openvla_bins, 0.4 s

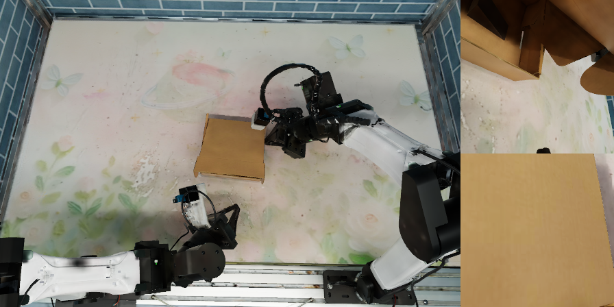R 95 -29 840, -63 20 75, 15 -92 37, 0. L 9 122 744, 56 -51 66, 63 -26 -73, 0. Camera 839, 0 -36 -93

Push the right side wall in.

149 122 124 128 126 125 0 138 131 120 111 140 154 1
